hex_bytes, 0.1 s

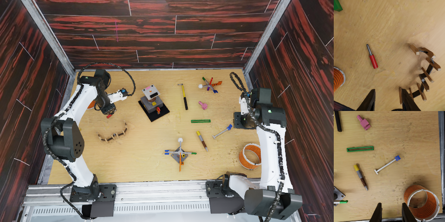R 321 708 357, 2 93 37, 100 0 -4, 26. L -272 804 469, 4 99 10, 57 6 -82, 38. Camera 936, 1 86 50, 100 -1 0

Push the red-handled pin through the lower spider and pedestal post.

800800800800800800B8E78E7A282F7EF83274D95C
